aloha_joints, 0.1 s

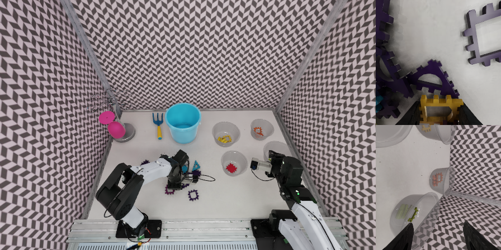R joints -2 38 22 -12 3 -89, 277 -320 157, 87 -7 -48, 48 -3 88, 63. L joints -36 91 46 -40 5 55, 200 135 14, -1 -13 -99, -100 4 1, 47. Camera -103 74 892, 63 1 -78, 0 -100 -1
[-0.634, 1.596, 0.810, -0.703, 0.095, 0.968, 0.51, -0.035, 0.657, 0.376, -0.211, 0.049, -1.548, 0.68]

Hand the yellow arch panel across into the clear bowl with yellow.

[-0.634, 1.596, 0.809, -0.703, 0.095, 0.968, 0.34, -0.035, 0.654, 0.375, -0.215, 0.048, -1.545, 0.69]
